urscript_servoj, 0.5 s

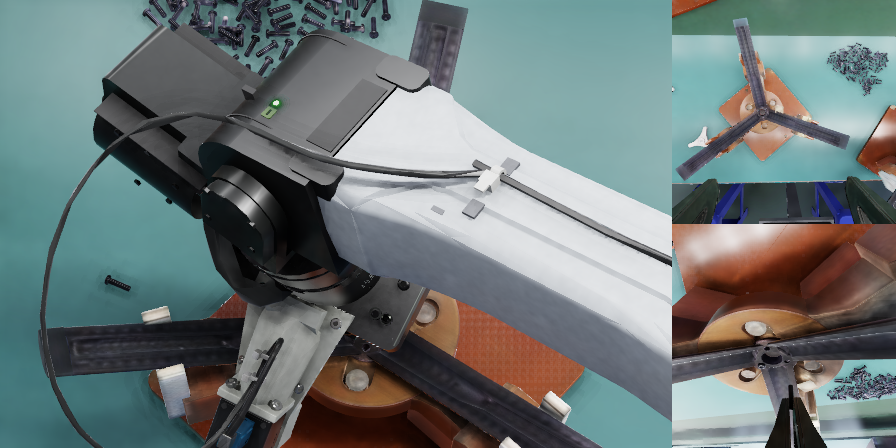R joints 61 116 99 -71 19 -101, 242 10 117, 31 -12 -94, 33 94 -1, 5. L joints 13 77 99 -85 7 10, 272 351 316, 48 -2 -88, 0 -100 2, 92. Camera -95 -25 836, 45 6 -89, 16 -99 1
servoj([1.0608, 2.0212, 1.7348, -1.2377, 0.3289, -1.7551]) # right
rq_move(241) # right
servoj([0.2209, 1.3394, 1.7327, -1.4797, 0.1216, 0.1806]) # left
rq_move(0) # left

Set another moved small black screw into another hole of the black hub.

servoj([1.0710, 2.0187, 1.7015, -1.2124, 0.3276, -1.7428]) # right
rq_move(255) # right
